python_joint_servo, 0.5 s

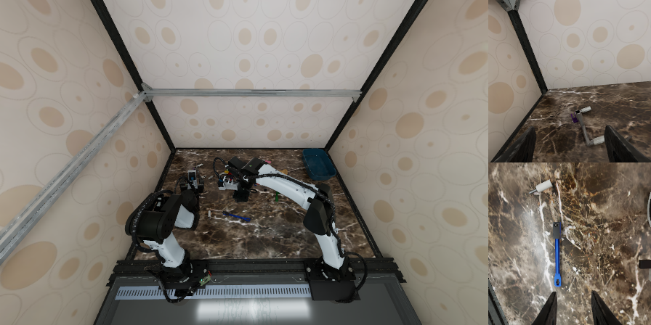R joints 52 126 117 -70 -9 -25, 276 81 139, -1 26 -96, 97 -22 -7, 35. L joints -5 102 17 86 -18 13, 393 323 156, 97 23 1, 23 -95 -22, 66. Camera -55 63 793, 65 -1 -76, -1 -100 1
right.servo_j([0.900, 2.191, 2.047, -1.224, -0.163, -0.430])
right.gripper.move(0.035)
left.servo_j([-0.094, 1.774, 0.296, 1.497, -0.319, 0.229])
left.gripper.move(0.066)

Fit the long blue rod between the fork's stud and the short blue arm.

right.servo_j([1.010, 2.234, 1.901, -1.063, -0.061, -0.292])
left.servo_j([-0.086, 1.784, 0.315, 1.454, -0.292, 0.237])
left.gripper.move(0.067)
